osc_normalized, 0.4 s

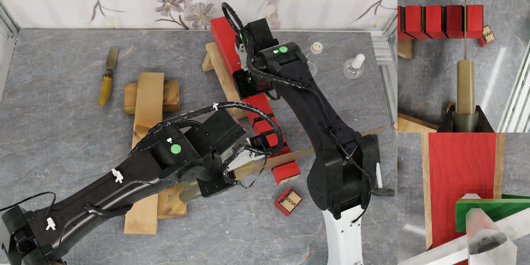R 487 -117 124, 31 11 -94, 33 -94 0, 50. L 233 -48 207, 13 -39 -91, -95 -32 0, 25. Camera -1 -1 958, 40 1 -92, 1 -100 -1

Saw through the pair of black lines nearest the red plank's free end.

[0.000, -0.004, 0.000, 0.000, 0.000, 0.000, 0.81, -0.290, 0.719, 0.098, 0.099, 0.088, -0.015, 0.69]
